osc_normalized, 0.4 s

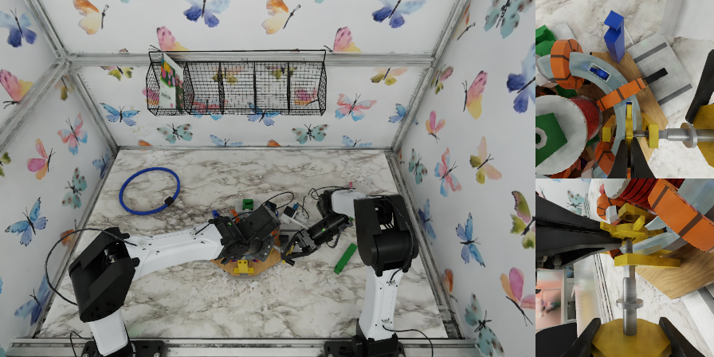R 246 -119 81, -37 80 -48, 46 -28 -84, 56. L 275 -41 99, 44 -25 -86, -49 -87 0, 5. Camera -122 -60 883, 63 0 -78, 0 -100 0

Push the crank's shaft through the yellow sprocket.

[0.014, 0.025, -0.001, 0.000, 0.000, 0.000, 0.68, 0.000, 0.000, 0.000, 0.000, 0.000, 0.000, 1.00]
